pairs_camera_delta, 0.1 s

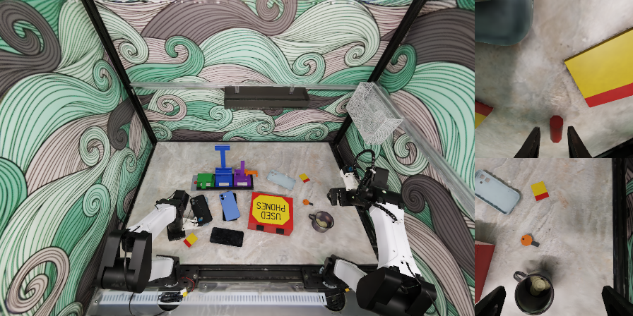R 422 153 791, -3 14 99, 100 -5 3, 93. L -269 336 848, -21 67 72, 34 74 -59, 29. Camera 894, 1 -64 -77

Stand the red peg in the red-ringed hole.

R: position x=+0 y=+0 z=+0 | L: position x=+0 y=+6 z=+5 rotation rx=-0.3 ry=+0.6 rz=+0.0 grip=+1
